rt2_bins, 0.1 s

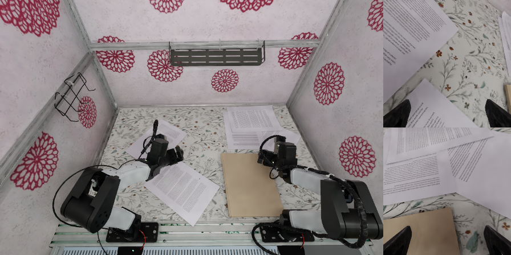R 327 -314 52, 75 -3 -66, -16 -98 -14, 94. L 325 157 69, 67 -32 -67, 4 -89 46, 94. Camera -167 57 832, 66 1 -75, 0 -100 -2

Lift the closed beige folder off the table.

0 127 128 128 128 130 127 0 126 122 129 125 130 125 0
